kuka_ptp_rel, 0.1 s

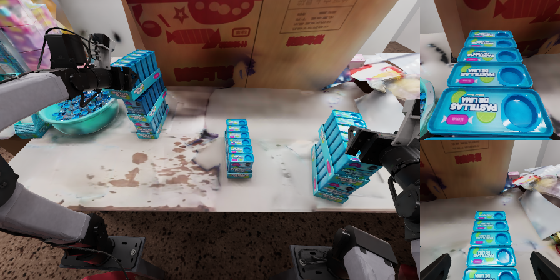R joints -28 20 30 -23 -15 -4, 232 -376 255, 95 -20 -23, -20 -98 0, 92. L joints 7 85 70 -9 18 6, 468 324 277, 90 -18 -40, -19 -98 2, 81. Camera -81 -3 564, 67 5 -74, 5 -100 -3

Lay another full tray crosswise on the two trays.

L: PTP_REL {A1 -0.04, A2 -0.01, A3 -0.16, A4 0.24, A5 -0.09, A6 -0.07}
L: GRIP(62.5)
